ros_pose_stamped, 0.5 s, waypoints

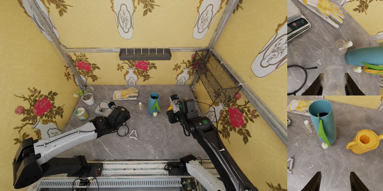R 268 -230 243, 67 19 -72, 27 -96 0, 46. L 296 63 183, 73 -20 -65, 28 -78 56, 34. Camera -60 -59 800, 64 0 -77, -1 -100 -1
right_pose: {position: {x: 0.2677, y: -0.2300, z: 0.2426}, orientation: {x: -0.919, y: -0.127, z: -0.370, w: 0.053}}
right_gripper: {position: 0.0464}
left_pose: {position: {x: 0.2958, y: 0.0631, z: 0.1825}, orientation: {x: 0.874, y: 0.247, z: 0.357, w: 0.218}}
left_gripper: {position: 0.0336}

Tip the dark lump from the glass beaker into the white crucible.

right_pose: {position: {x: 0.2676, y: -0.2300, z: 0.2424}, orientation: {x: -0.919, y: -0.127, z: -0.370, w: 0.053}}
right_gripper: {position: 0.0455}
left_pose: {position: {x: 0.2716, y: -0.0715, z: 0.1697}, orientation: {x: 0.803, y: -0.002, z: 0.556, w: 0.216}}
left_gripper: {position: 0.0000}
